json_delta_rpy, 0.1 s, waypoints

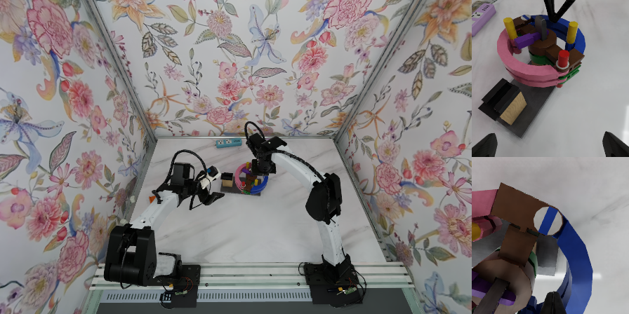R 392 -57 131, 21 -1 -98, -1 -100 1, 0. L 309 143 153, 35 -77 -53, -91 -42 1, 86. Camera -128 70 892, 63 -1 -77, -1 -100 0

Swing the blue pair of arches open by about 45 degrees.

{"right": {"position": {"x": 4.3, "y": -0.1, "z": -14.8}, "rotation": {"roll": 0.4, "pitch": -0.7, "yaw": 0.3}}, "left": {"position": {"x": -0.1, "y": -0.7, "z": -0.4}, "rotation": {"roll": 0.6, "pitch": -0.4, "yaw": -0.5}}}
